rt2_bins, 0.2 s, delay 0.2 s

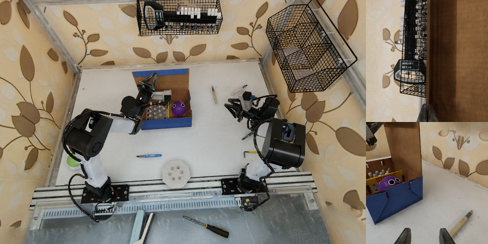R 349 -268 146, 62 78 -10, 78 -62 0, 30. L 445 66 254, 84 -45 32, 36 1 -93, 2. Camera -141 -33 889, 48 -2 -88, -6 -100 -1

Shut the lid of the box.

0 128 128 128 128 128 128 171 128 128 128 129 128 128 212
